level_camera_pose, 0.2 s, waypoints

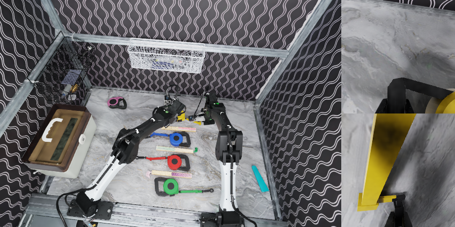R 242 982 634, -4 94 33, -12 -33 94, 10. L 5 940 646, -9 73 67, 99 1 13, 19. Camera 995, 2 82 57, 100 -3 0
R561745408496594533488467594010 L501735411491573567599501513019

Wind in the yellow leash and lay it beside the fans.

R561745408496594533489467594000 L503738414492572569599499513000
